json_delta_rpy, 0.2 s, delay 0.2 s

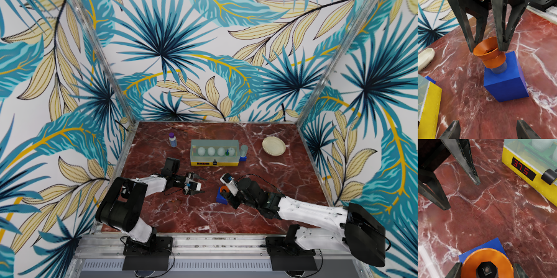R 207 -30 109, 49 59 -64, 76 -65 -1, 45. L 238 72 93, -3 -94 -34, -87 19 -46, 52. Camera -106 55 889, 62 -1 -78, 0 -100 1

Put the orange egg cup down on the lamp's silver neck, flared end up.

{"right": {"position": {"x": 0.6, "y": 0.9, "z": -1.6}, "rotation": {"roll": -0.9, "pitch": 0.6, "yaw": 0.0}, "grip": 0.43}}
